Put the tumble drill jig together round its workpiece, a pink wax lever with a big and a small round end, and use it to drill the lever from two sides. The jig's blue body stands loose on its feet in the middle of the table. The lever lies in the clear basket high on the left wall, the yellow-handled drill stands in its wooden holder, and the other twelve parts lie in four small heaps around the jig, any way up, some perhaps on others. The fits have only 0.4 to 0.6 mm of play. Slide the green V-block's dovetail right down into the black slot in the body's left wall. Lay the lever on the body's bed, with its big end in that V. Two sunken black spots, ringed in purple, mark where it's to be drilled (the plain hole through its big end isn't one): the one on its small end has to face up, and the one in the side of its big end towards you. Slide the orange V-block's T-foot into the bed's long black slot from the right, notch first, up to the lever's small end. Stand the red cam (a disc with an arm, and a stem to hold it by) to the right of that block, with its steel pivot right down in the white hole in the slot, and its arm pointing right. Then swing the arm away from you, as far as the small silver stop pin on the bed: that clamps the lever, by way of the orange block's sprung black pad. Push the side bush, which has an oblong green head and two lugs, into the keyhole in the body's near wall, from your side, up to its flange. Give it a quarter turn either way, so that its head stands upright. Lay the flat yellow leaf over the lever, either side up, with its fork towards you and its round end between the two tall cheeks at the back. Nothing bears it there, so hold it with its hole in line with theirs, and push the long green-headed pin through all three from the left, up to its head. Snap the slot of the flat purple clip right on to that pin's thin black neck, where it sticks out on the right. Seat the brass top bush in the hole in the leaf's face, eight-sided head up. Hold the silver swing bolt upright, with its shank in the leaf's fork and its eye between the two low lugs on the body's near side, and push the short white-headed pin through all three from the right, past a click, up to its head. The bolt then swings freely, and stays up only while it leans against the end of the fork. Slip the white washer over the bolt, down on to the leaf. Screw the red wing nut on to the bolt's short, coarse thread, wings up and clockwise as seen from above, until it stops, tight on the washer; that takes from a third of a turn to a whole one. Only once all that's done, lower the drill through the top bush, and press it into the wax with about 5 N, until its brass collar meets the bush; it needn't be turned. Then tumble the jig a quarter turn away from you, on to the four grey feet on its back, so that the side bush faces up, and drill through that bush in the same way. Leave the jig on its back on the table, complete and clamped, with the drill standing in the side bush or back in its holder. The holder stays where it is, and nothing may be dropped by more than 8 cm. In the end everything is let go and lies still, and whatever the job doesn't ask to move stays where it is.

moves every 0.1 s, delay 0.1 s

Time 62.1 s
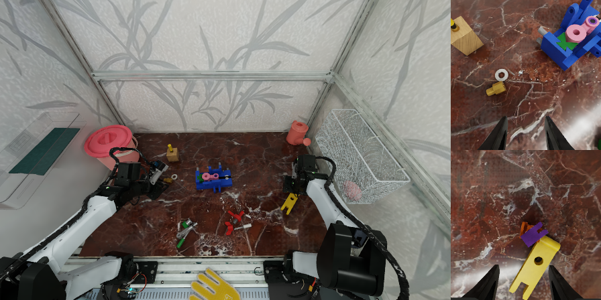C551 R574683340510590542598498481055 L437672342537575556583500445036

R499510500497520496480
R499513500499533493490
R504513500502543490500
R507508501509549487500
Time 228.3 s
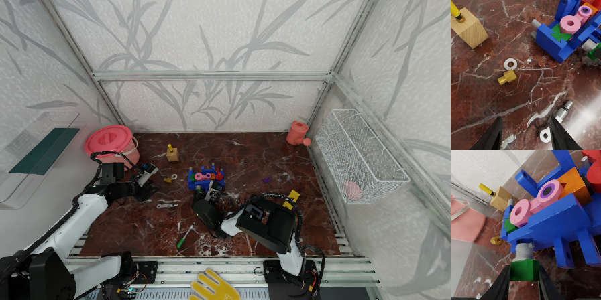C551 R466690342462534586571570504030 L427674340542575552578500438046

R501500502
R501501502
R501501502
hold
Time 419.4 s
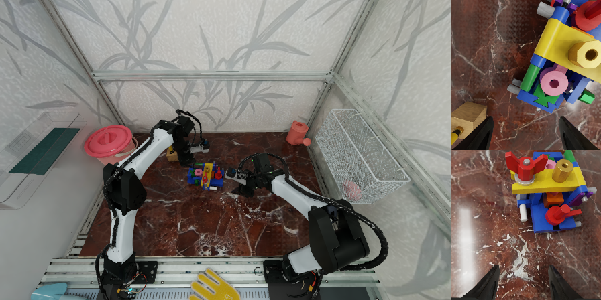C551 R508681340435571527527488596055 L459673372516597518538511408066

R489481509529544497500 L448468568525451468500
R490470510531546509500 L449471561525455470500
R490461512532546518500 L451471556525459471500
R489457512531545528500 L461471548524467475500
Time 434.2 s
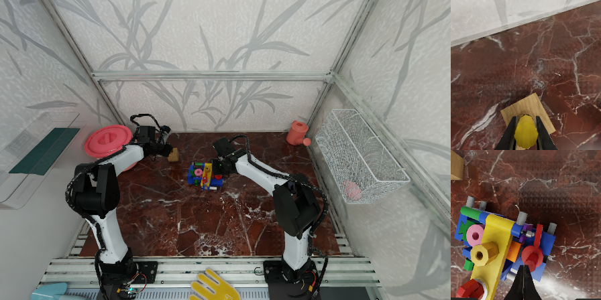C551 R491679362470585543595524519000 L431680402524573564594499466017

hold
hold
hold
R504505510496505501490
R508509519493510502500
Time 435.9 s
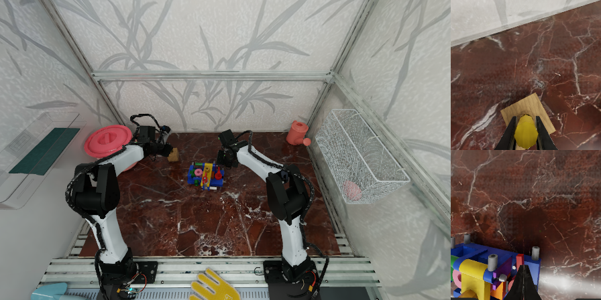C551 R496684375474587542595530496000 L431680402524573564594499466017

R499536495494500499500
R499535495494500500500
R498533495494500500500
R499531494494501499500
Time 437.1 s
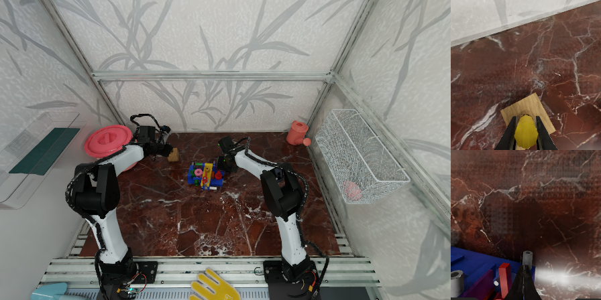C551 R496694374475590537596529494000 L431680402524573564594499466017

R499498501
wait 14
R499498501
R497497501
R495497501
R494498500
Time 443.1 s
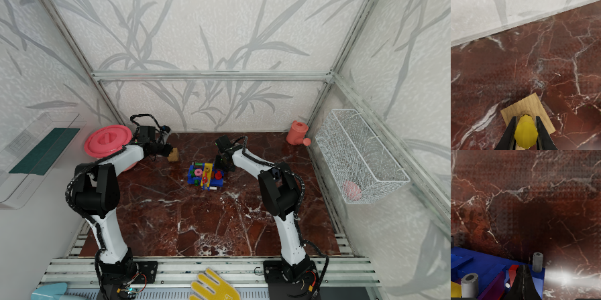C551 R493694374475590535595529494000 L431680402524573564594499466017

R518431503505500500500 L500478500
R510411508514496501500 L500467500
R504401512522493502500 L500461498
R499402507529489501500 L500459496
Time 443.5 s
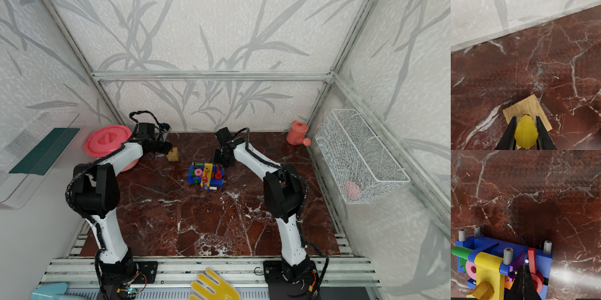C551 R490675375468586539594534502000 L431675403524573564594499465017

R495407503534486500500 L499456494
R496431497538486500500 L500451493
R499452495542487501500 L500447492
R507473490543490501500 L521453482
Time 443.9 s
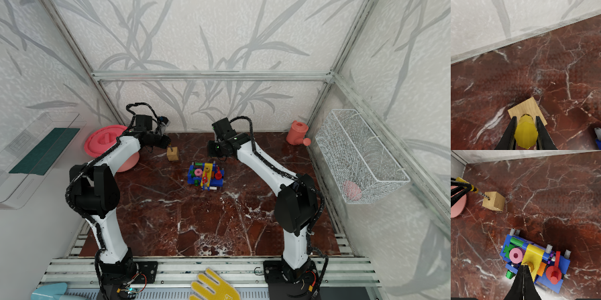C551 R483656371455572553589536527000 L431666405524573564594499466017

R509475492545492503500 L542464470497500500500
R510478496546495505500 L562478458494500500500
R509478499546497507500 L569486453494499500500
R510488503542500507500 L563490449494497500500
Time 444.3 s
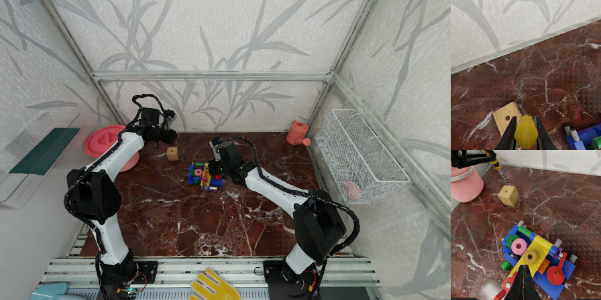C551 R482662360444554562582525551000 L446655399526571565593500462017

R511498504538502507500 L554493446494495500500
R516503502535504508500 L547494444495493501500
R520507499533505508500 L544494442496493501500
R524506496529506507500 L536495444497493501500
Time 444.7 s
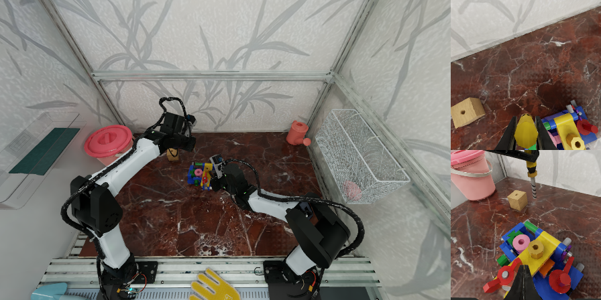C551 R481672354436534569576514563000 L470651383528573563592499460017

R526501493526507507500 L528495448498493500500
R526487495524508508500 L516501459498493500500
R526481497522508508500 L508506466498493501500
R526479500519509507500 L498514479499493501500
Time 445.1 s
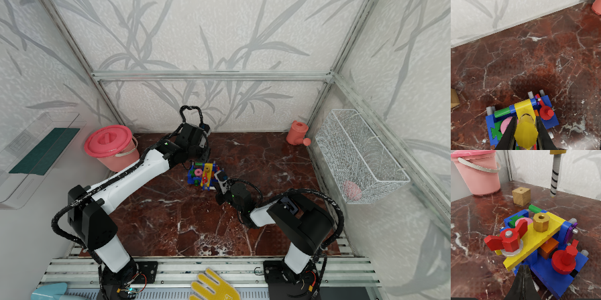C551 R485681346433522571574506568000 L484649368529572562592497460017

R525481501516509505500 L492518488499494502500
R522483505512509504500 L490512494500495501500
R520485509509510503500 L493502497501496500500
R519488511507510502500 L494497497502497499500
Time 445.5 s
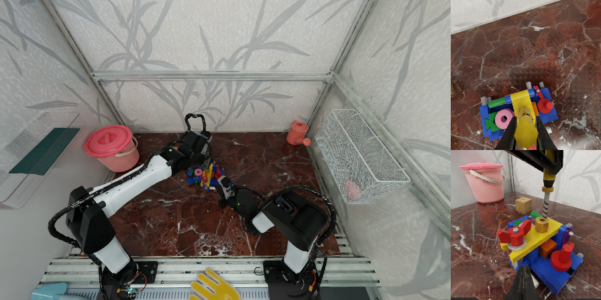C551 R486678343432511572573502569000 L484655365525574562593498464017

R519492511505510501500 L494497496
R519495511503510500500 L494498495
R519497511503510499500 L493497494
R517497510502509499500 L495497495
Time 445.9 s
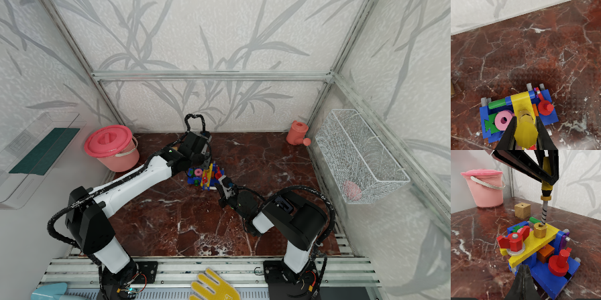C551 R487676344433507574574501567000 L483655365525573563594498465017

R512496508502506500500 L496497497
R508496506501504501500 L498501498
R505495504 L499503499
R501496501 L500504499
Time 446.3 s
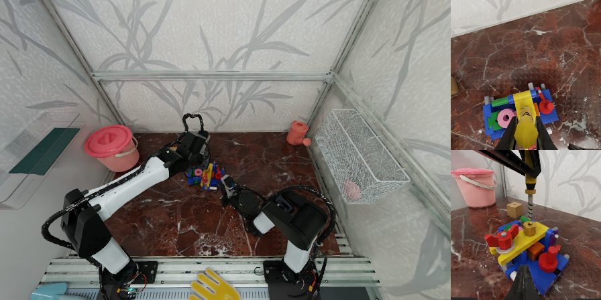C551 R490676346437507577578499563000 L482654364525573564594498466017

R500497499 L500502499
R500497499 L500502499
R499498499
hold
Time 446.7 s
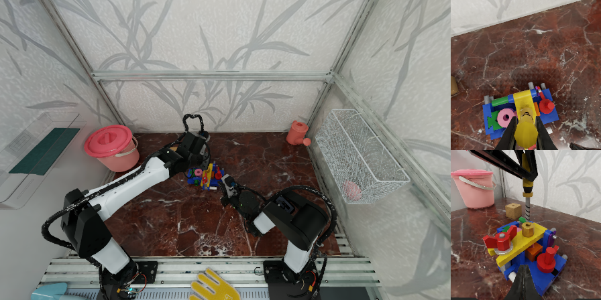C551 R491676346438507578578499563000 L482654364524573564594498466017

L500502500
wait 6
L501503500500500501500
L502503501
L502505501
L501506502
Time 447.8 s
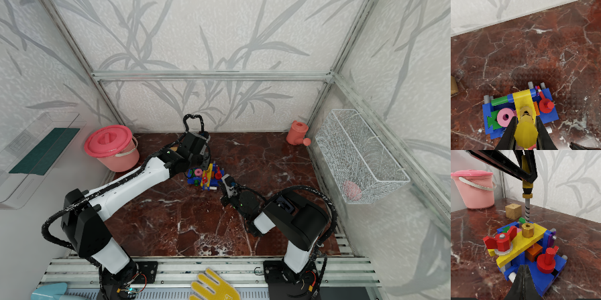C551 R491676346438506578578499563000 L483654364524573564594498466017

L500507502
L501508502
L501508503
L501507503
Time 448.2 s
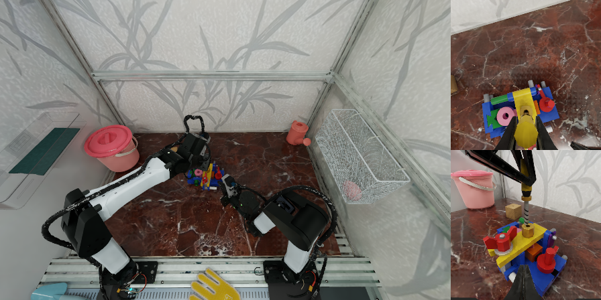C551 R491676346438506578578500563000 L482655364524573563594499466017

L502508504
L502508504
L502510504
L502513503
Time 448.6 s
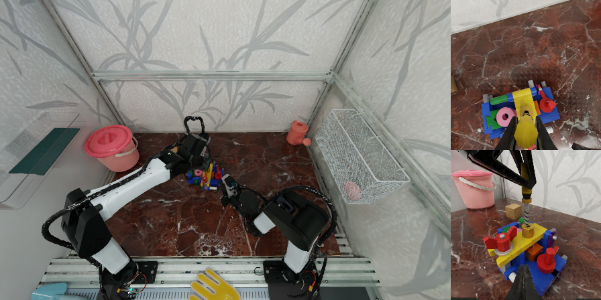C551 R491676346438506578578500563000 L482656364524573564594499466017

L501515502
L501516501
L501515501
L501515501
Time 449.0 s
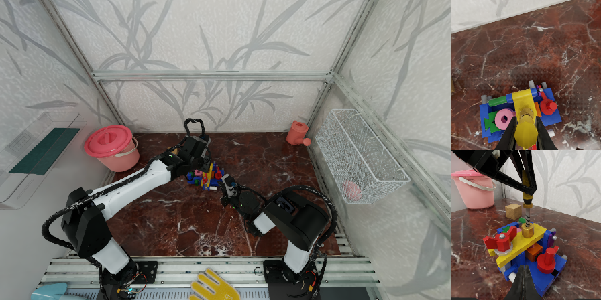C551 R491676346438506578578500563000 L483658364524572565594499466017

L501516501
L501516501
L501517501
L501518501
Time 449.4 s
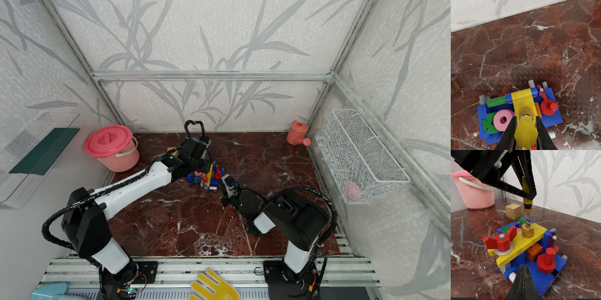C551 R491676346438506578578500563000 L483660364524572565594498467017

L501517501
L501518501
L501519501
L501519501
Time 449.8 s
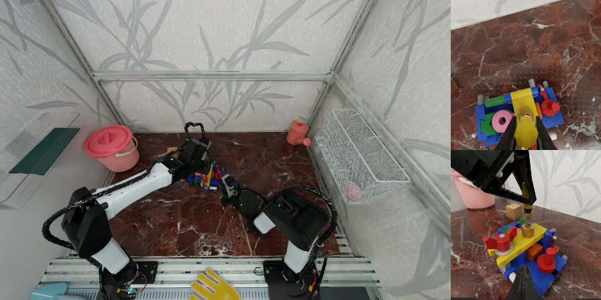C551 R491676346438506578578500563000 L483662364524572565594498467017

L501516501
L501513501
L501511501
L501511501
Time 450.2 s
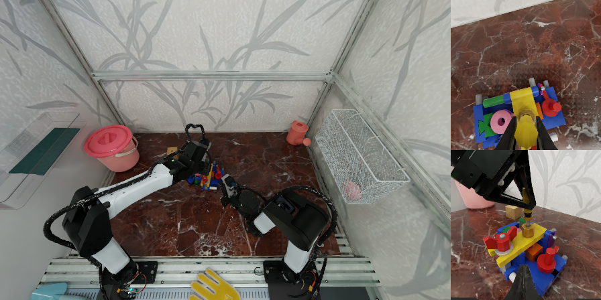C551 R491676346438506578578500563000 L483664364524572565594498467017

L501511501
L501510501
L501506500
L501502500
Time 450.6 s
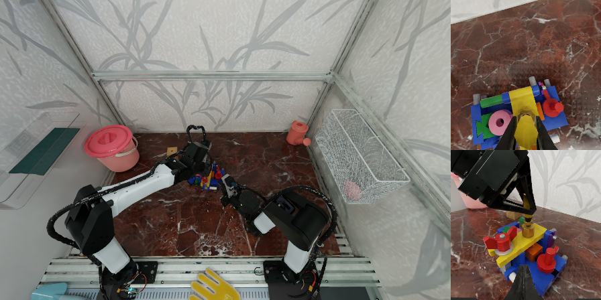C551 R491676346438506578578500563000 L483667365524573564594499467017

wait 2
L500503499499501501500
L499506498
L498509497497501502500
L497512496496500502500
L497514495496500503500
L497515494495500503500
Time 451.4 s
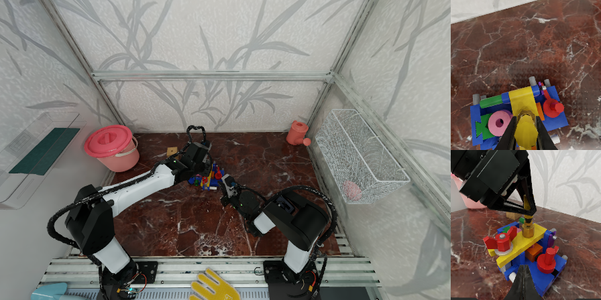C551 R491676346438506578578500563000 L483667365524573564594499467017

L496517493494501504500
L495519492494501504500
L494520491493501504500
L493522489493501505500
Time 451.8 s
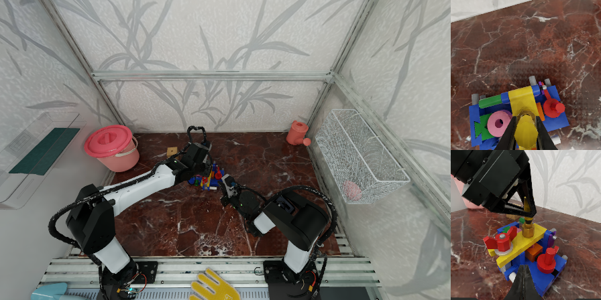C551 R491676346438506578578500563000 L483668365523573564594499467017

L493524488492501505500
L492524488492501506500
L492524488492501506500
L492524488492501506500
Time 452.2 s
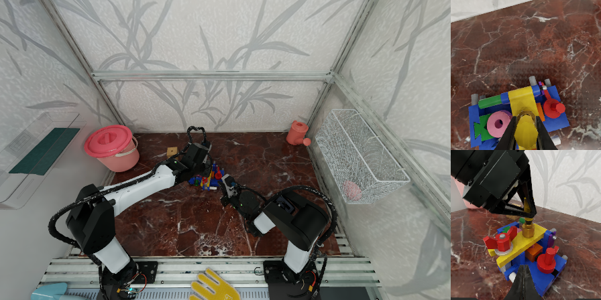C551 R491676346438506578578500563000 L483668365524573565594499467017

L492524488492501506500
L492524488491501506500
L492524488491501506500
L492524488492501506500
L492524488492501506500
L492524488492500506500
L492524488492501506500
L492524488491501506500
L492524488491501506500
L492524488491501506500
L495514493495500503500
L499504497498500501500
L499497498
L500489499499500500500
L500483498
L500478499
L500473499
L500470498
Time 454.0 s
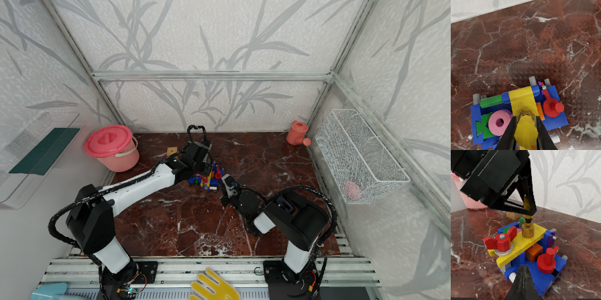C551 R491676346438506578578500563000 L483666365523573564594499467017

L500469498
L500468498
L499467498
L499466498
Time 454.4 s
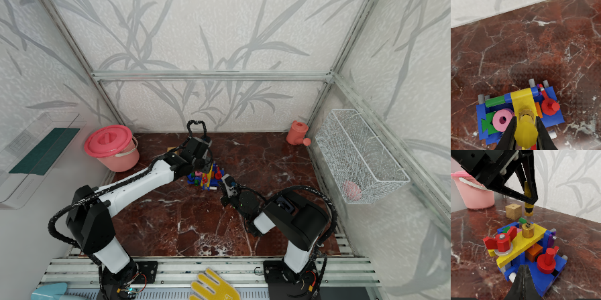C551 R491676346438506578578500563000 L483661365523574563594500467017

L499472498
L499478498
L499482498
L499483498
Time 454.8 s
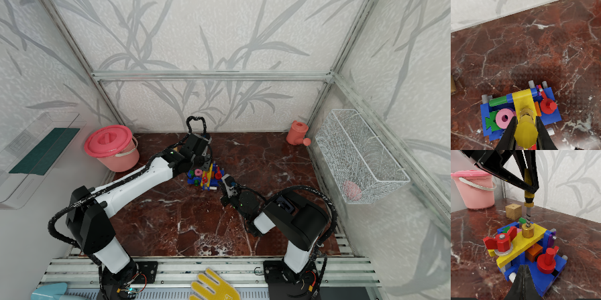C551 R491676346438506578578500563000 L483658365522574563594500467017

L499483498
L500483498
L500484499
L499487499
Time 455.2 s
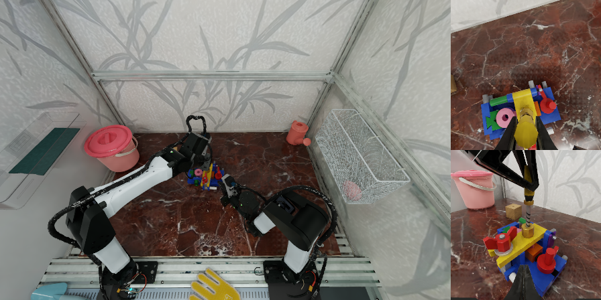C551 R491676346438506578578500563000 L483656365522575563594500466017

L500490499
L500491500
L501493501
L501496501
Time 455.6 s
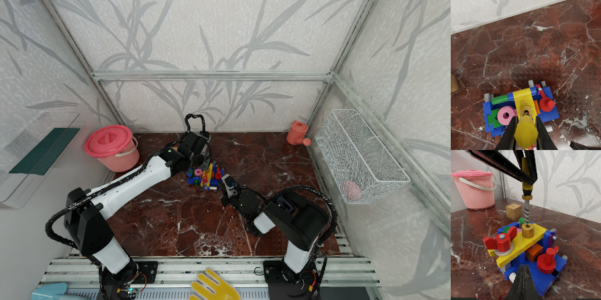C551 R491676346438506578578500563000 L483654364523574563594499466017

L501498501
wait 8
R500501496498507499540 L492487503
R499501492496514499540 L483475504500499500500
R502501484494523499540 L459476506500497501500
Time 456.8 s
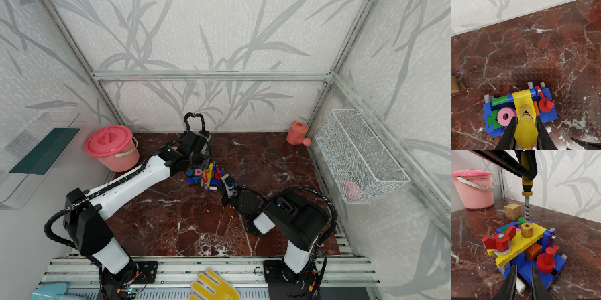C551 R490676345439507579579500561027 L483652364524573564594498466017

R509497480495531500517 L434484506499495502500
R520492479497537501509 L417498501497494504500
R529493479499542500500 L415511495495495506500
R521492485503545500500 L429519489494498506500
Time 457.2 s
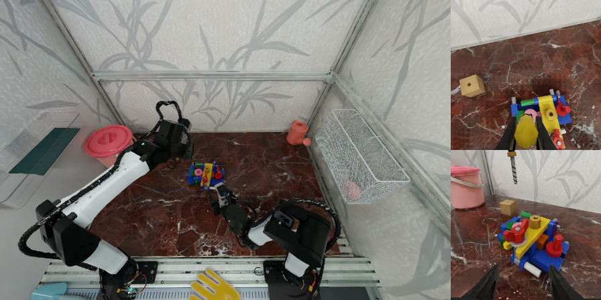C551 R487676336456511589590501544056 L463640369520569570597496475017

R511490489506547500500 L440522487493500505500
R494501505507541500500 L454521486494501505500
R485516515505535497500 L462519487494501504500
R487525519503527496500 L472519487495502504500
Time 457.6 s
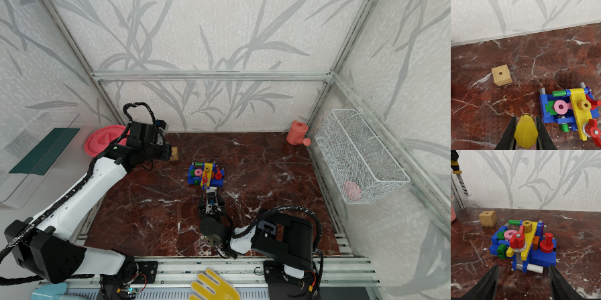C551 R481673334488505599599502511056 L443641368515570570598498481017

R489524516503520497500 L476519488495502503500
R495518511502515498500 L485519490494502503500
R497516508502512498500 L492517494495502502500
R502509505501509499500 L497517495495503502500
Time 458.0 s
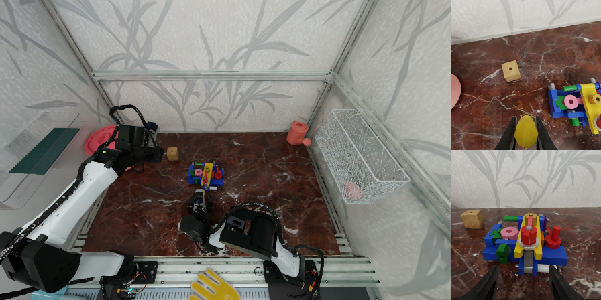C551 R474681339505502600600500495056 L436641366514570570598499482017

R506505502501507498500 L497517495494502502500
R509502501501505498500 L497517495495502502500
R508502501500504498500 L496517495495501503500
R507502501500504498500 L497516496495501502500
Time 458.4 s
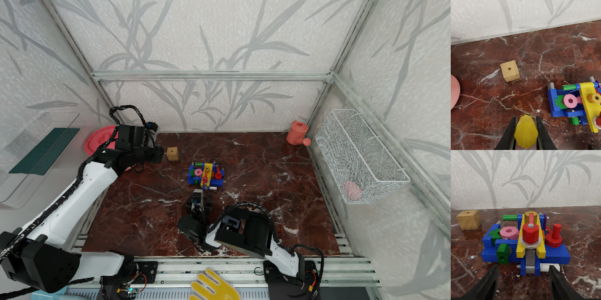C551 R473682340509501600600501491056 L437642365514570570598499481017

R507503501500504498500 L498511497496501502500
R506502501500503498500 L498506499
R504502500 L500505500
R502502500 L500504500
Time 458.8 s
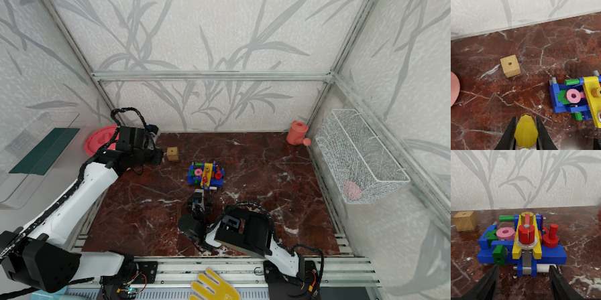C551 R475682340512501599599500488056 L436645364514572568598500480017

R501502499 L500504501
R500502500 L501503501
L500503501
hold
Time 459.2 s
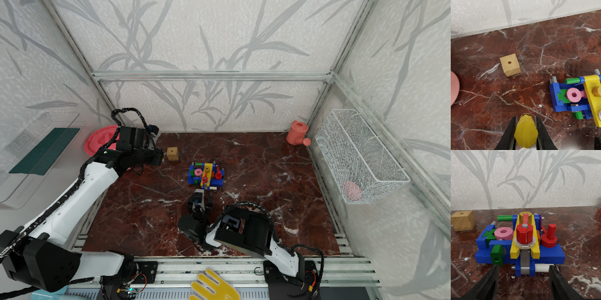C551 R475682340512501599599500488056 L436645364514573567598500480017

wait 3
R500501506
R501502512500500499500
R501502517
R499499517
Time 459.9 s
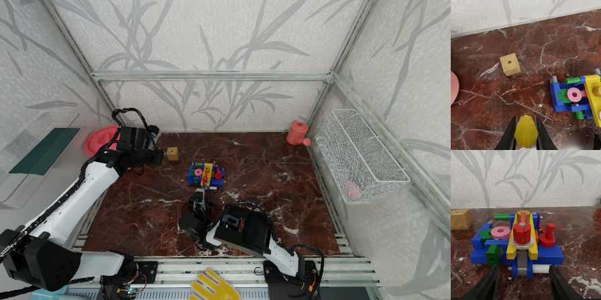C551 R477684342514501599599497486056 L436646364514573567598500480017

R495496512501498502500
R494495509501497503500
R493495509501497503500
R495496509501497502500
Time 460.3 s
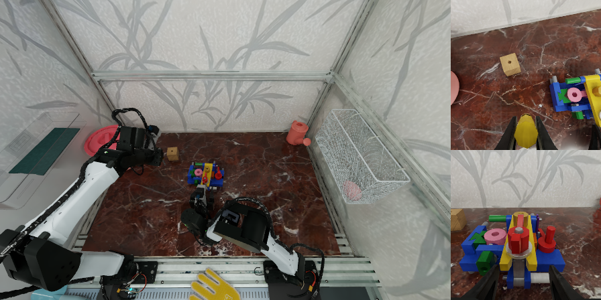C551 R478684346515501599599496485056 L436646364514573567598500480017

R495496510501498502500
R495496510501498502500
R494496509501498503500
R494496506501497503500
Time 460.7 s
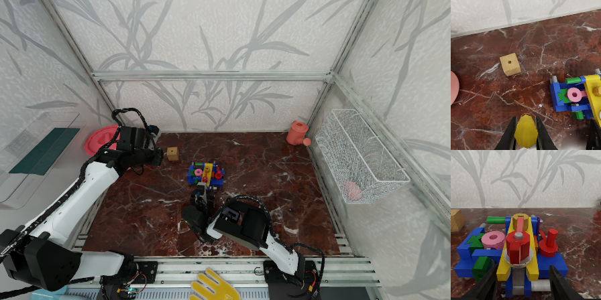C551 R478685349515502599599496485056 L436646364514573567598500480017

R494496504501497503500
R494496502501497502500
R495496501501498502500
R495496501501498502500
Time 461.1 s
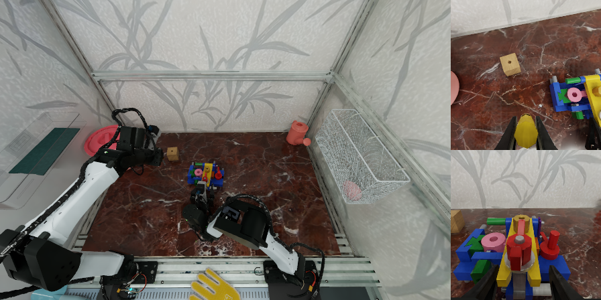C551 R478685350515502599599496485056 L436646364514573567598500480017

R495496501502498503500
R496496501501498503500
R497497501
R498498500
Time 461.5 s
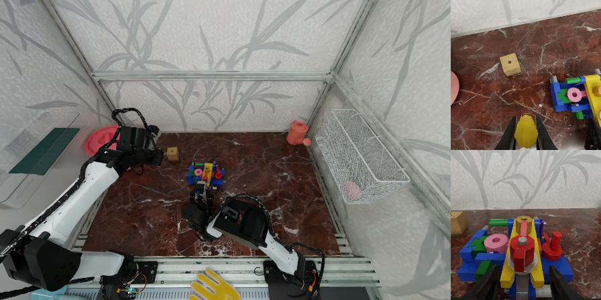C551 R477684350513501599599497487056 L436646364514573567598500480017

R499498500
R500498500
R500498500
hold
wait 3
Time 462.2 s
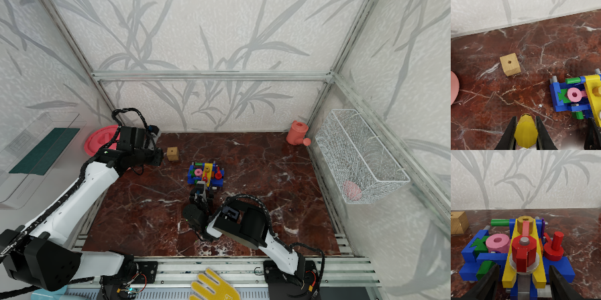C551 R476684350513501599599498487056 L436646364514573567598500480017

hold
hold
hold
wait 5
R500499500500500500460
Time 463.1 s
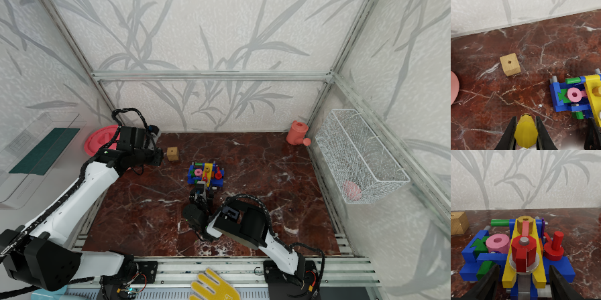C551 R476684350513501599599498487056 L436646364514573567598500480017

R500498500500500500460
R500499500500500500462
R500499500500500500462
R500499500500500500462
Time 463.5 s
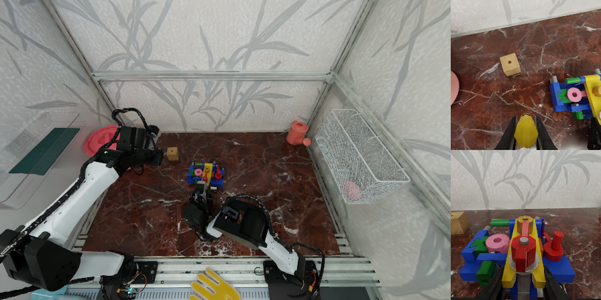C551 R476684350513501599599498487039 L436646364514573567598500480017

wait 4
R501485505493500500490
R502472510486500501490
R502463513480500502490
R502459511478500502490
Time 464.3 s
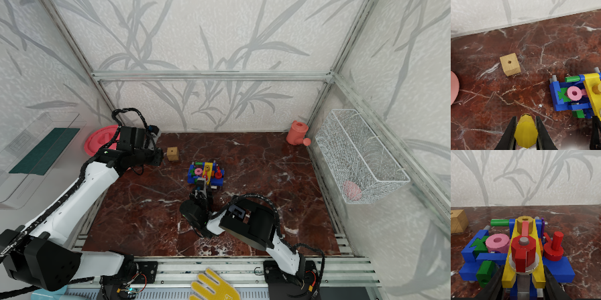C551 R477682352512510599599497488039 L436646364514573567598500480017

R501460503478501503490
R502460496479502504490
R503460489481502503490
R502460487481501502490
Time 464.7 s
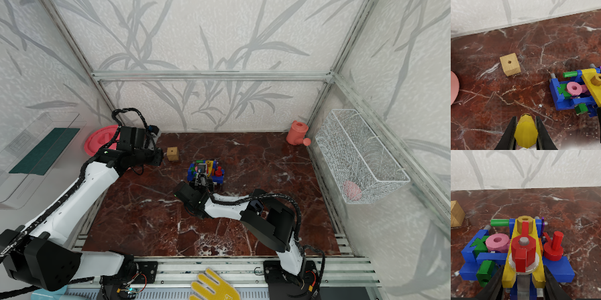C551 R477677356512538592599498488039 L436646364514573567598500480017

R502461488481501502490
R503461490482501502490
R503465492482500502490
R503468495483500502490
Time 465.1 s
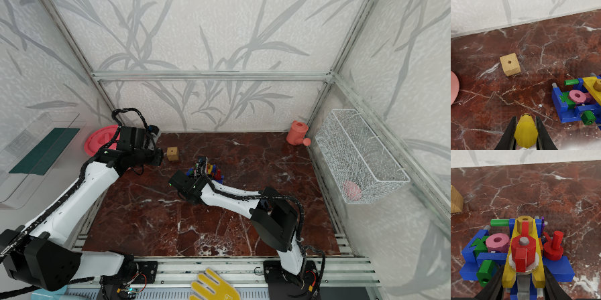C551 R477673352511561578599498488039 L436646364514573567598500480017

R502473499484500502490
R500477503485501501490
R499482507489500501490
R499486508492500501490
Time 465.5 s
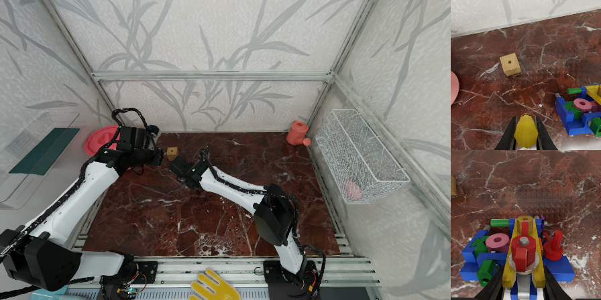C551 R478670350509579561599498487039 L436646364514573567598500480017

R499489507494498500490
R499491506493498500490
R498492505494498500490
R498493502497498500490
